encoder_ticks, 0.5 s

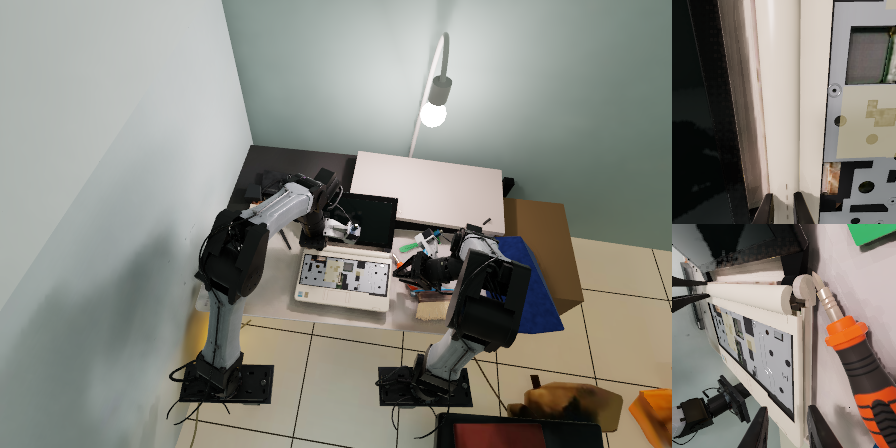R joints -20 97 48 -53 -49 -14, 253 -185 55, 13 75 -65, -13 -64 -76, 28. L joints -28 121 92 -60 6 69, 348 26 38, -3 -9 -100, -99 12 2, 15. Camera -121 -34 931, 51 2 -86, 2 -100 -1
1823,3146,2599,1441,1495,1885,28,1732,3426,3099,1360,2116,2833,15

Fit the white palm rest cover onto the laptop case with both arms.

1823,3146,2599,1442,1495,1888,28,1736,3434,3102,1364,2118,2837,0
